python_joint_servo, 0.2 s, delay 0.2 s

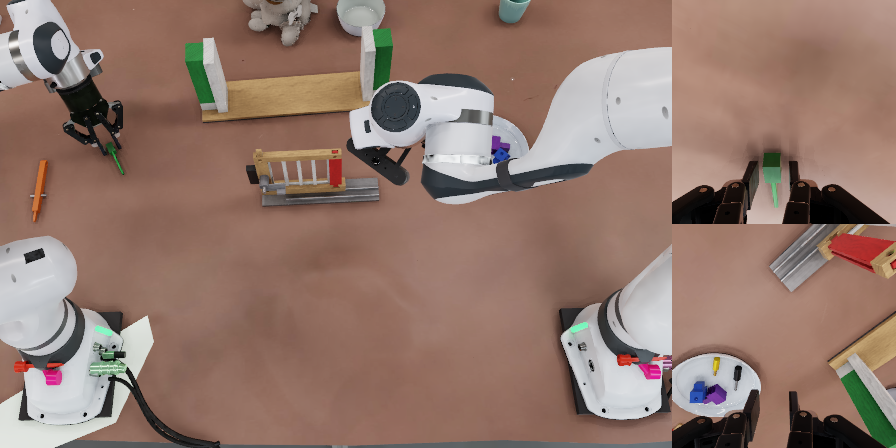R joints 42 -2 15 -135 -39 133 -57, 358 -143 208, 43 -15 -89, 59 80 15, 28. L joints 20 28 -17 -123 -3 125 -22, 452 518 18, -39 -21 -90, 47 -88 0, 30. Camera -298 -1 1232, 41 1 -91, -1 -100 -1
right.servo_j([0.725, -0.031, 0.253, -2.358, -0.675, 2.329, -0.997])
right.gripper.move(0.028)
left.servo_j([0.353, 0.492, -0.303, -2.141, -0.052, 2.180, -0.378])
left.gripper.move(0.030)

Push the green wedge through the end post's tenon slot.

left.servo_j([0.353, 0.493, -0.302, -2.142, -0.051, 2.182, -0.378])
left.gripper.move(0.000)
